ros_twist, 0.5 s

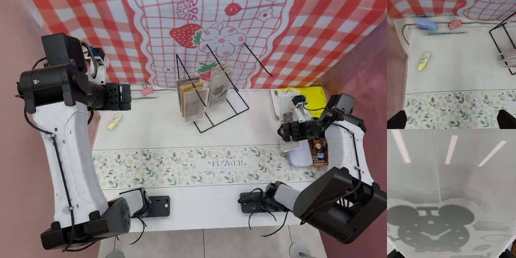R 246 -328 117, 37 12 -92, 19 -98 -5, 83. L 275 268 314, 45 -2 -89, -2 -100 1, 95. Camera -30 55 799, 39 -3 -92, -4 -100 1

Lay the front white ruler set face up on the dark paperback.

right_twist: {linear: {x: -0.054, y: -0.105, z: 0.002}, angular: {x: -0.14, y: 0.40, z: -0.12}}
right_gripper: {position: 0.078}
left_twist: {linear: {x: 0.000, y: 0.000, z: 0.000}, angular: {x: 0.00, y: 0.00, z: 0.00}}
left_gripper: {position: 0.095}
